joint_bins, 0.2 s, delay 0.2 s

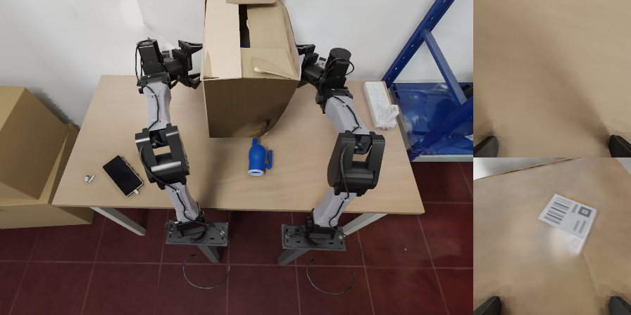R joints -2 101 79 12 -47 99, 509 -85 310, 69 71 -11, -29 14 -95, 92. L joints 16 103 92 -14 60 -79, 496 193 313, 67 -71 -23, 30 -3 95, 92. Camera -178 43 922, 46 3 -89, 4 -100 -1

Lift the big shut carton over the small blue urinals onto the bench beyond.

113 129 131 121 118 124 255 112 129 129 135 121 121 255
